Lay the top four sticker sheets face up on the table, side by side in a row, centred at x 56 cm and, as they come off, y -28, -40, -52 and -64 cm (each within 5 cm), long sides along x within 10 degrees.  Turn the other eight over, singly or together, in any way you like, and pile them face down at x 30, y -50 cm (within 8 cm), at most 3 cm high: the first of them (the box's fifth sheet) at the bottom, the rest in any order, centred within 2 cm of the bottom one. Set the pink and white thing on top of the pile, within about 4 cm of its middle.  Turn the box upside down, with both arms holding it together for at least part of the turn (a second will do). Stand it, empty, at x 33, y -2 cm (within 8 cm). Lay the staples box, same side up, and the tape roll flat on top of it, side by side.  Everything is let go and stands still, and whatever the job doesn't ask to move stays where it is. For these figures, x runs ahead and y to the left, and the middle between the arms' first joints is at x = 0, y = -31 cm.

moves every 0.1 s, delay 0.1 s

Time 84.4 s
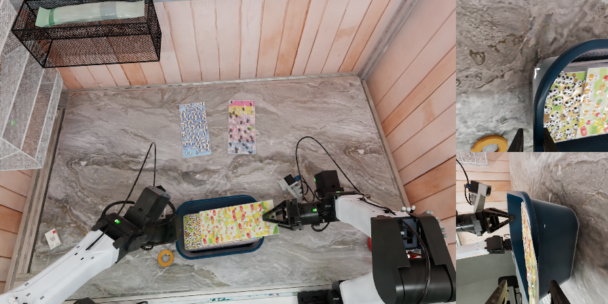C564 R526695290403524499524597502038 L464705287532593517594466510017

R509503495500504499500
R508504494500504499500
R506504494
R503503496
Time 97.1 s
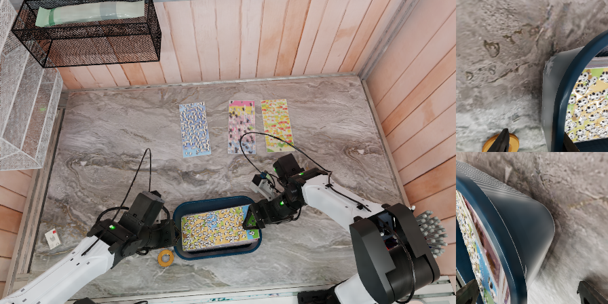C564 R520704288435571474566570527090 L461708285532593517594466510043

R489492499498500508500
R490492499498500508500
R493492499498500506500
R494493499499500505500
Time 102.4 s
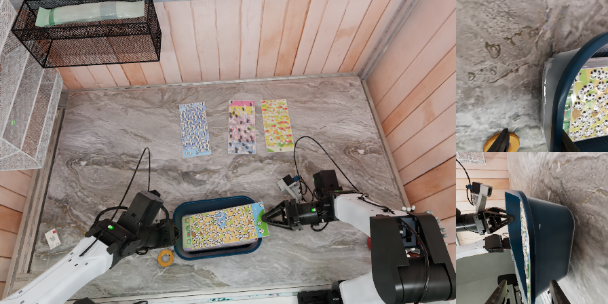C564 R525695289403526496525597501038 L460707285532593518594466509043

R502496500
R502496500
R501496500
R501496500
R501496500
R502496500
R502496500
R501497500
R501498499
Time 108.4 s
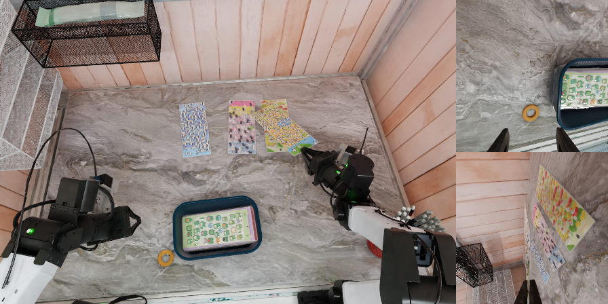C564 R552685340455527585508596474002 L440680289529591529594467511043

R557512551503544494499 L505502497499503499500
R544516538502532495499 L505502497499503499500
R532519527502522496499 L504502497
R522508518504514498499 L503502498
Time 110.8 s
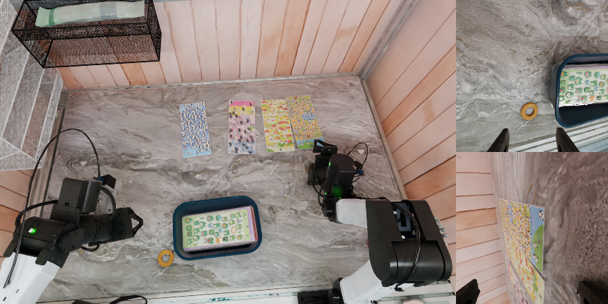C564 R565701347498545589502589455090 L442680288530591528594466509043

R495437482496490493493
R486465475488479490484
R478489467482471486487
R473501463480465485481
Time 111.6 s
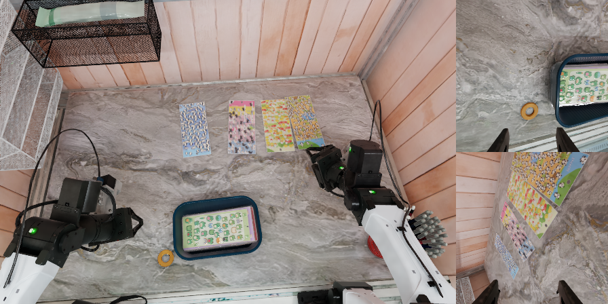C564 R553678329465561571541578453050 L442680288530591528594466509043

R460504451483454483490
R460514447481454483490
R461517446481454483494
R463520445482455483500
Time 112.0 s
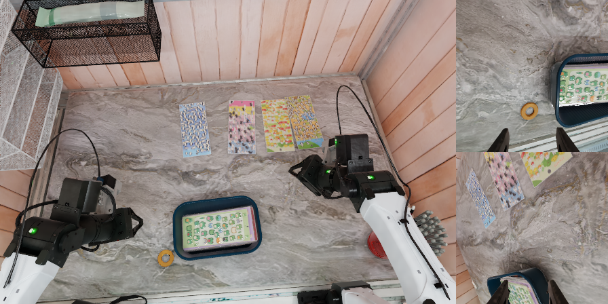C564 R541677314449576539571564469034 L442680288530591528594466509043

R464521445484456483500
R467524449486460484500
R471525454487463484500
R480530470492475487500
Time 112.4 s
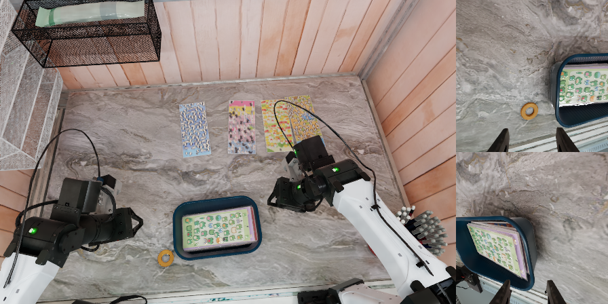C564 R528683295450586501586550497033 L442680288530591528594466509043

R487534485497485491500
R497525497500494494500
R502517503502498495500
R503508508503500496500
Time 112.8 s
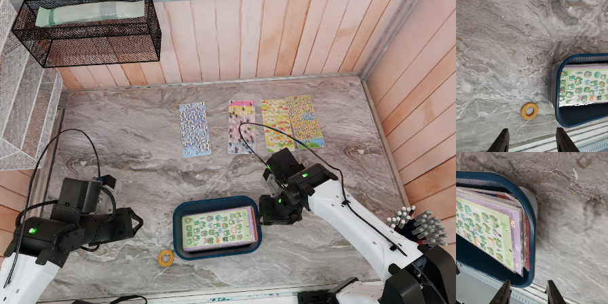C564 R523690287457589486589545510033 L442680288530591528594466509043

R503506507503500496500
R504506505502500496500
R504506505501500496500
R505506504501500496500
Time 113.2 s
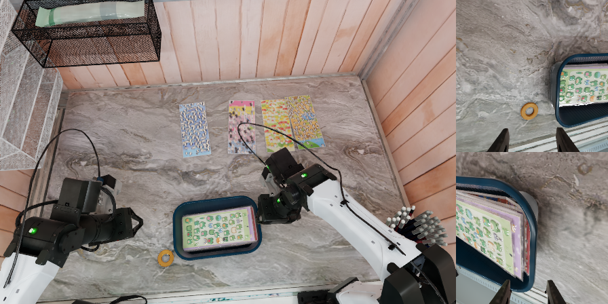C564 R523690288457589487589545511033 L442680288530591528594466509043

R505506504501500496500
R505506504501500496500
R505506504501500496500
R505506504501500496500
R504505504501500497500
R503504503
R502502502
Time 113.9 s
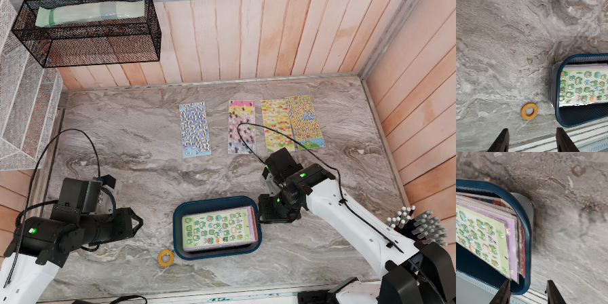C564 R523692288459590488590542511033 L442680288530591528594466509043

R501501502
hold
hold
R498509500
R494518499
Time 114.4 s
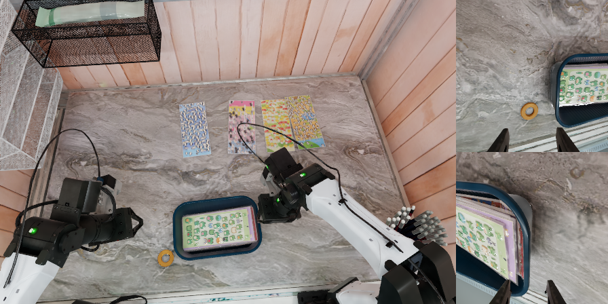C564 R524692289459591488590542511033 L442680288530591528594466509043

R492523498
R491523499
R491519502
R491518503
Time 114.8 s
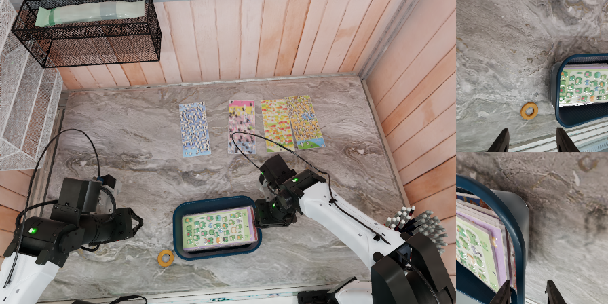C564 R522699287460591486590541513033 L442680288530591528594466509043

R493512504
R496506504
R497502504501502501467
R498501502500502500467
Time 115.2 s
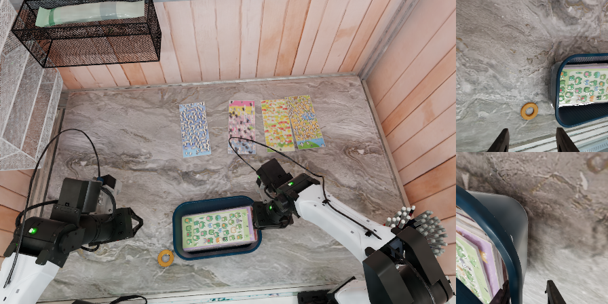C564 R521702287460591487590541513033 L442680288530591528594466509043

R502503502500502498487
R507506501500503495491
R508506501500503495491
R508506501500503494491
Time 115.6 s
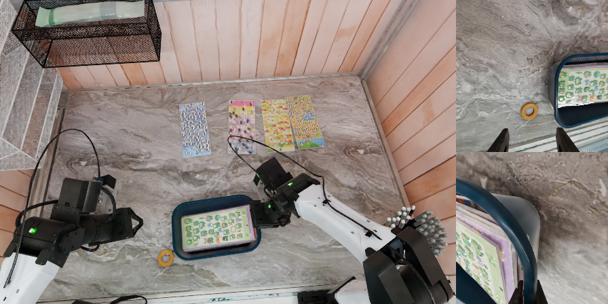C564 R518701287455588487587547513009 L442680288530591528594466509043

R509506501500503494491
R509506500500503494492
R509506501500503494492
R509506500500502494492
R512501505501502494492 L509497520503507490511
R515497509502501494492 L519494540505515480511
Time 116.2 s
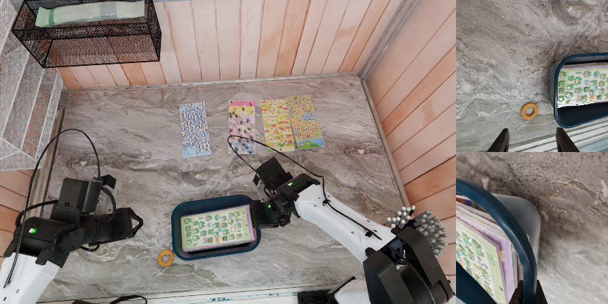C564 R518701287454588487587547513009 L442680288531591527593465508045

R522494522505499494492 L527490558509522471518
R530493533508497494492 L534480568515526466513
R541495548513495494493 L539472570520529463518
R546497557517493494493 L540469569521530461512
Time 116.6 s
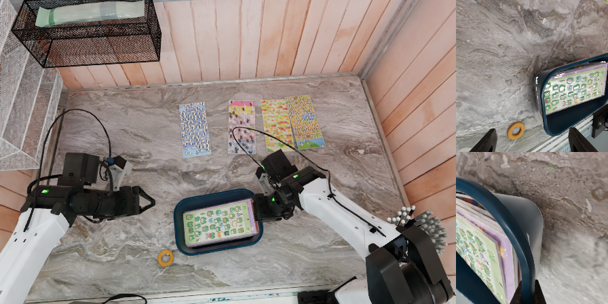C564 R521698293453587489586549516007 L448683303556581521583444496068

R548495564522490496493 L542472564520529462516
R549493568525488497493 L544475558519527463510
R549492571528487498493 L549482547517524466510
R547491574531486499493 L552487538515520469505
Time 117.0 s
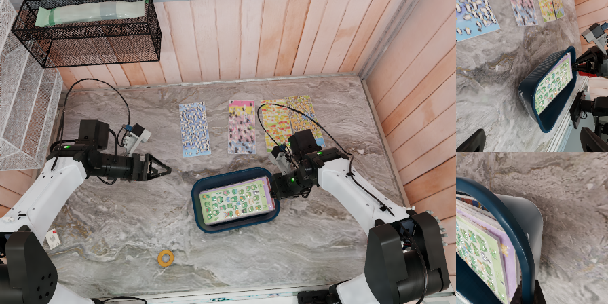C564 R534698310451587500584548527007 L459681325583555513556423470087

R543490570533485501493 L558495526513517475500
R540489567534486502493 L559500520511513479500
R535489558533488502493 L557502518509509483500
R530488552532489502493 L554503518508507485500
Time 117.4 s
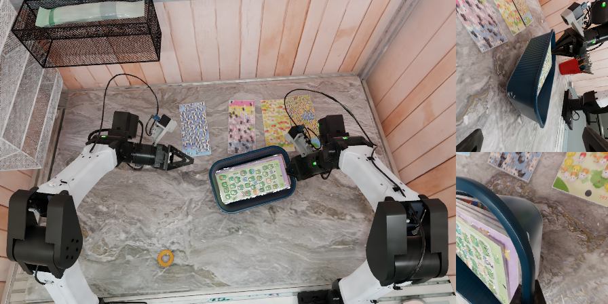C564 R546698327444581515577545545007 L477685333593536503534417456090

R519489540525492500493 L546502514505504489500
R512490530519494498493 L540502509503502492500
R507491522513496497493 L524497506503501494500
R507492519511498497493 L511496506502500495500
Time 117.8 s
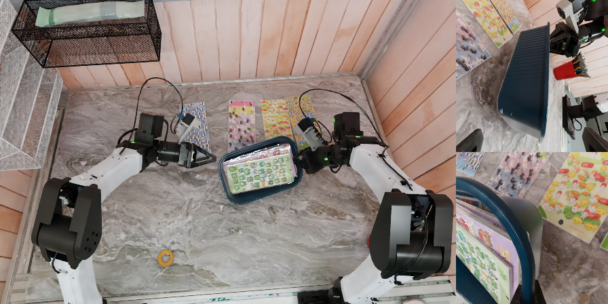C564 R551698334439575524572540557007 L492688336596529499525416451090

R506493517509499497493 L502498506501499497500
R506494517508499497493 L499500504
R506494516508500497493 L498502503
R507494516508500497493 L498502502
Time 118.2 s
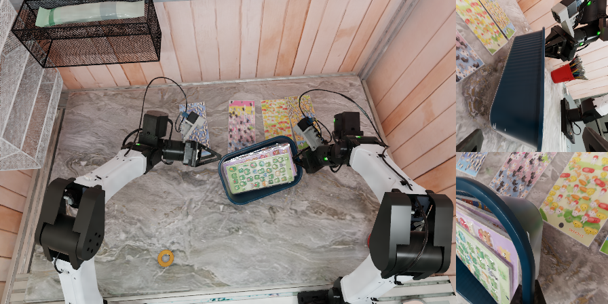C564 R551698335438575524571540558007 L495686337596526500523417450090

R507494516508500497493 L498503502
R507494516508500497493 L498502502
R507495516508500496493 L498503502
R507495516508500496493 L498503502
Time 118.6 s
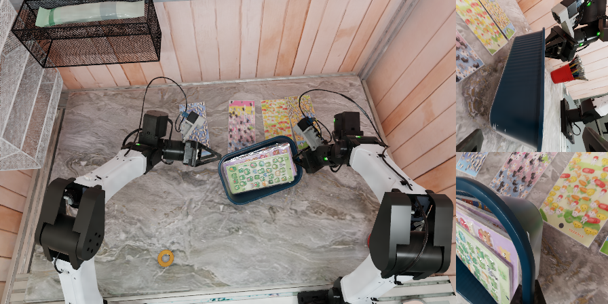C564 R551698335438575525571539559007 L495686337596526500523416450090

R506495515507500497493 L498503502
R506495513506500497493 L498503502
R506496513506500497493 L498503502
R506496513505500497493 L498502501
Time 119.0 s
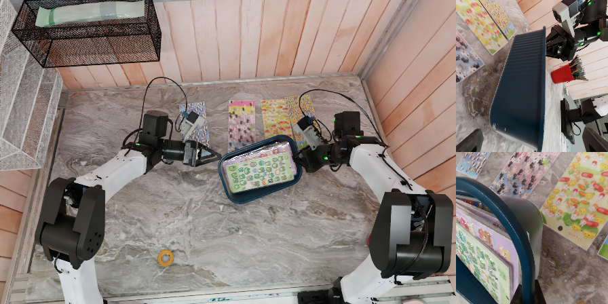C564 R551698335438574525570539560007 L495687337596526500523416450090

R506496513505500497493 L498501501
R506496512505501497493 L498499501
R506496511505501497493 L498499501
R506497510505501497493 L498499500
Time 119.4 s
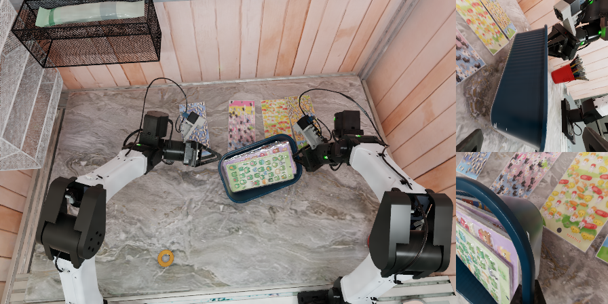C564 R551697336438574526570538560007 L495687337597526500523417450090

R506497510505501497493 L498499500
R506497510505501497493 L498499500
R506497510505501497493 L498499500
R506497510505501497493 L498499500
R506497509504501497493 L498499500
R506498507503501497493
R505498506502501497493
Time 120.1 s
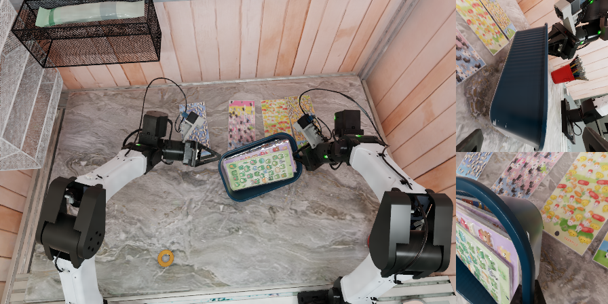C564 R551697337438574527570537561007 L495687337597526500523416450090

R505499505502501497493
R505499505502501497493
R505499505502501497493
R505499504501501497493
R505499504501501497493 L497505501498502498500
R505499504501501497493 L495510502495504496500
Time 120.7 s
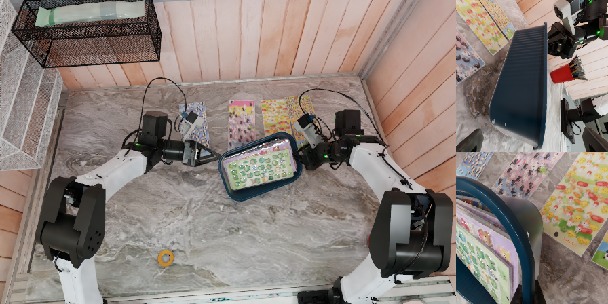C564 R551697338438573528570536561007 L494687337597525500522416450090

R505499504501501498493 L503511501497504497500
R505499504 L513507500500505499500
R505500503 L520500500503505499500
R504500502 L523498502504505500500
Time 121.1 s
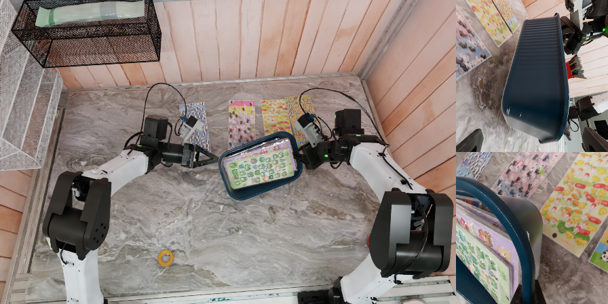C564 R551697338438574528570535562007 L494693337597524496519413455090

R504501502 L524503501503504500500
R504501502 L522507502503503501500
R504501502 L523507502503503502500
R504501502 L525504502504503502500
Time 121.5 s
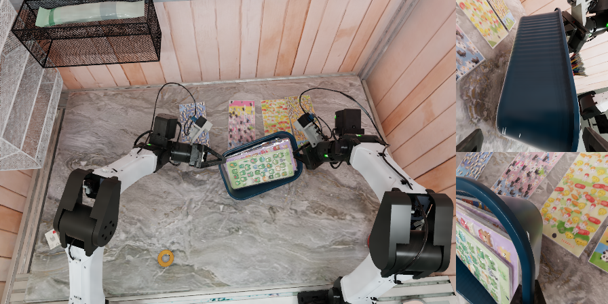C564 R551697338438574528570535562007 L499695337597523492517413453090

R504501502 L526500501505503502500
R503501501 L525500499505502503500
R502501500 L518500500504501503500
R501502499 L511501502503500502500
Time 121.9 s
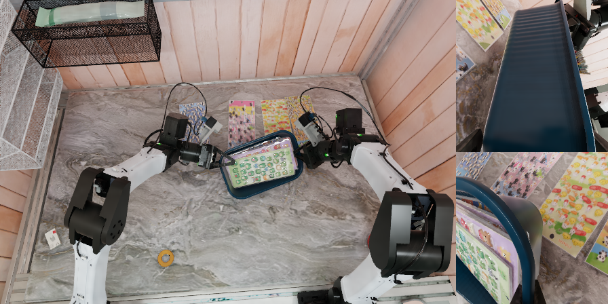C564 R552696339439574529571534562007 L506695336596524489515415450090

R501502499 L506500504503499502500
R501502499 L505500504503499502500
R501502499 L505500504503499502460
R501502499 L505500504503499502460
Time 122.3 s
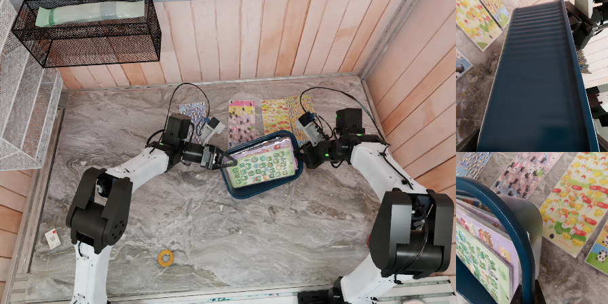C564 R552696339439574529571534562007 L507696336596525489516415450081

R501502499 L506497503503500501460
R501502500 L505495501501500500460
L505495501500500500460
L505494501500500500460
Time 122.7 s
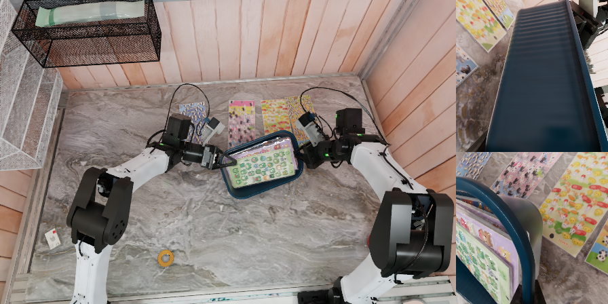C564 R552696339439574529571535561007 L507697337596526490517416448070

L505494501
L505494501
R501499500501500500493 L506491502501500501490
R502496501502500500493 L507487502502500502490
R502495502504499502493 L508484503505500503490
R502493502506498504493 L508480504506500504490
R502495503508498505493 L508479504506499504490
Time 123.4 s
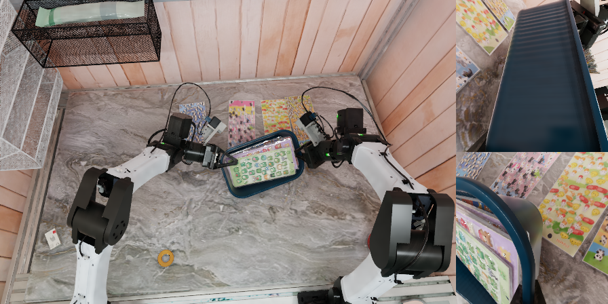C564 R553696339439573530571535561007 L507697338596528492519419445068

R501497503510497506493 L508480504507499505490
R500498503510496507493 L507480502507499505490
R499497504512496508493 L507478503507499506490
R498496506513495508493 L507476504508498506490
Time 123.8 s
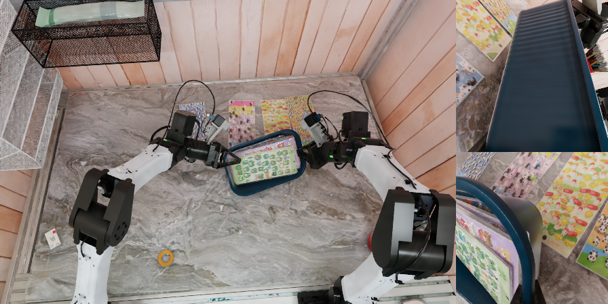C564 R555697340437569534571534562007 L509697339594534494523424439067

R497496506513494509493 L507476504508498506490
R496495506513494509493 L506476504507498505490
R494494506513494508493 L505476503507498505490
R493493504512494507493 L504477502505498504490
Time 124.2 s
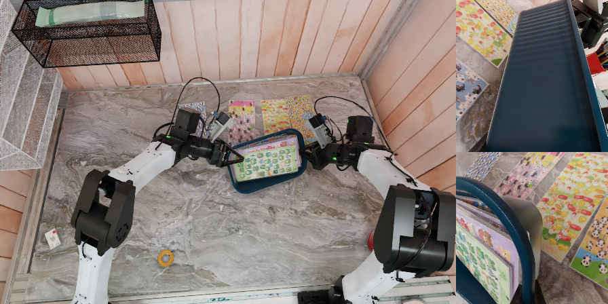C564 R556699342433564538569534564007 L511696341592539497527430434066

R492493503510494506493 L503477501504498503490
R492492502509494505493 L502477500502498502490
R492492501508494504493 L501478499
R492492500507494504493 L501478498
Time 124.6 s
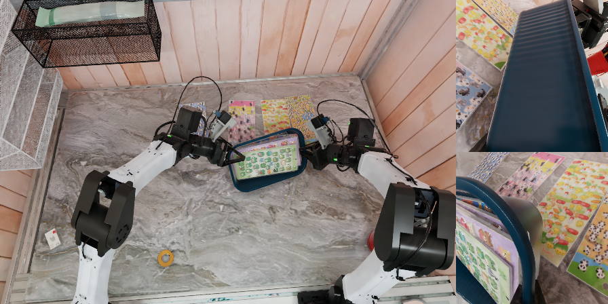C564 R557700343431560541568533566007 L511696342591542499529434431066

R492492499507494504493 L502478498
R492492499507494504493 L502478498
R492492499506495504493 L501478498
R492492499506495504493 L501478498
R492492499506495504493 L501478498
R492492499506495504493 L501478498
R492492499506495504493 L501478498
R492492499506495503493 L502479498
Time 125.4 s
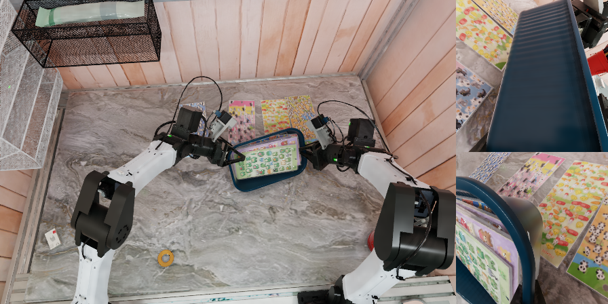C564 R557700343431559541567533566007 L511696342590543500530435430066

R492492500506495502493 L501481499
R494493500505496501493 L502484499
R495494499504496500493 L502486499498500497490
R495494499504496500493 L502486500497500497490
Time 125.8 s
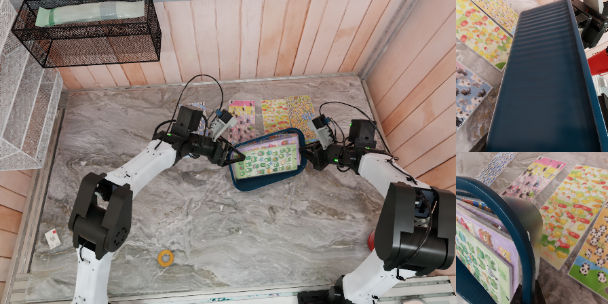C564 R556699343429557541566534567007 L511694342589545501532437430066

R495494499504496500493 L502487500497500497490
R495494499504496500493 L502486500497500497490
R495494499504496500493 L502487499497500497490
R495495499504496500493 L502487499498500497490
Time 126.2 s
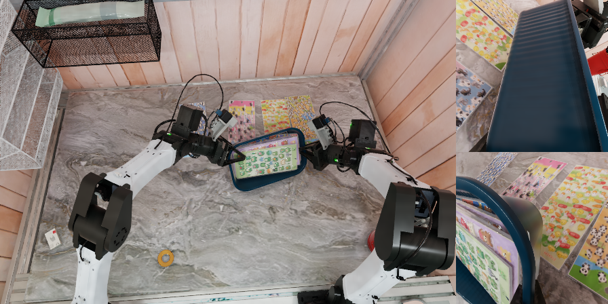C564 R556699343429557541566534567007 L511694342589545501532437430065

R495495500504496500493 L502487499497500496490
R495495499504496500493 L502488499497500496490
R495495499504496500493 L502487499497500497490
R495495499504496500493 L503487499498500496490
R495495499504496500493 L502487499498500496490
R495495499504496500493 L502487499497500496490
R495495499504496500519 L502488499499500497490
R496495499503497500519 L502488499501500498490
R496495498501498501515 L502488500505501499490
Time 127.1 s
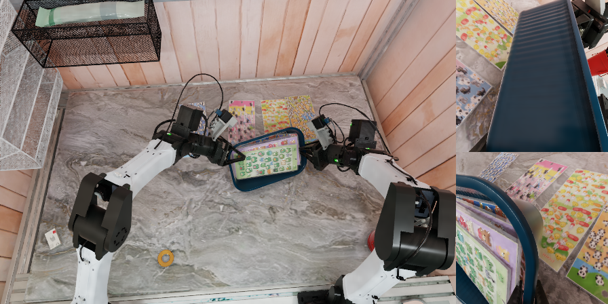C564 R557699345429556543565528571018 L511694341589546500534434433065

R495499493493502505500 L503486503511503498490
R504492483489503507500 L504485504515503498490
R514485475488505507500 L505487505516504499490
R515481468484511512500 L505487505516504498490
